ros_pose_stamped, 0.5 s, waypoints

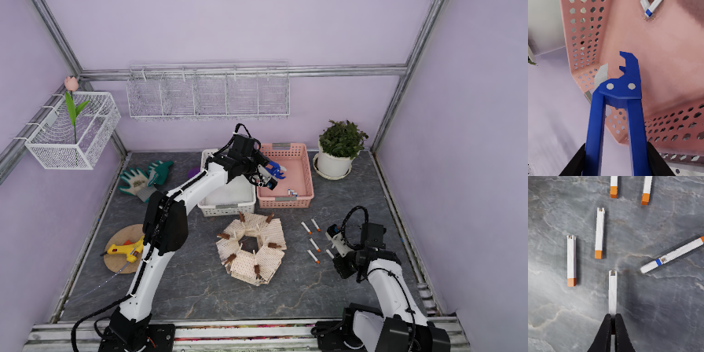R 207 -294 32, 40 25 -88, 50 -86 -2, 6. L 545 -65 130, 58 -51 -63, -29 59 -75, 48. Camera -136 -53 874, 64 -1 -77, -2 -100 0
right_pose: {position: {x: 0.2065, y: -0.2940, z: 0.0318}, orientation: {x: -0.937, y: -0.251, z: -0.232, w: 0.073}}
right_gripper: {position: 0.0060}
left_pose: {position: {x: 0.5452, y: -0.0646, z: 0.1295}, orientation: {x: -0.264, y: 0.864, z: -0.366, w: 0.225}}
left_gripper: {position: 0.0479}

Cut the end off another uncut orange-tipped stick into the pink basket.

right_pose: {position: {x: 0.2035, y: -0.2954, z: 0.0115}, orientation: {x: -0.937, y: -0.254, z: -0.230, w: 0.071}}
right_gripper: {position: 0.0000}
left_pose: {position: {x: 0.5452, y: -0.0646, z: 0.1295}, orientation: {x: -0.265, y: 0.863, z: -0.367, w: 0.223}}
left_gripper: {position: 0.0467}
